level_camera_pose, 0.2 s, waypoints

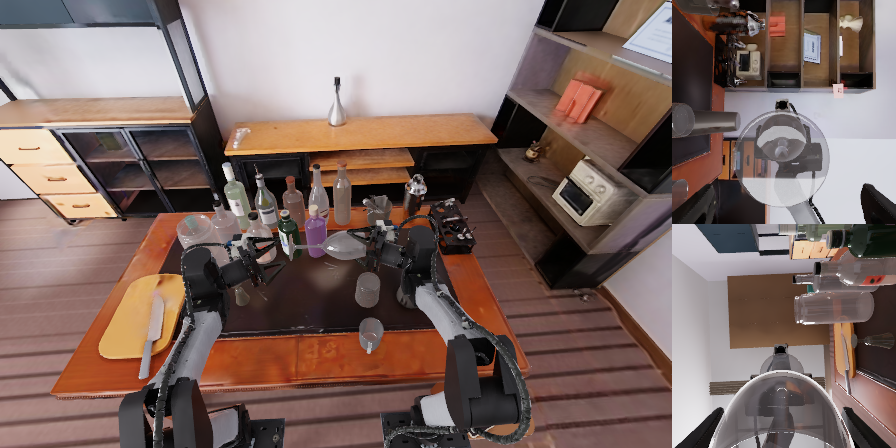R 38 564 480, -92 3 39, 1 100 -4, 74. L -150 557 440, 85 0 53, -1 -100 2, 92. Camera 872, 0 72 70, 100 0 0
R510641370408503539501600496074 L463639360585500553499400502092

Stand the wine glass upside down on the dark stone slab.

R510639369408501539500600499033 L463639360585501553499400502093
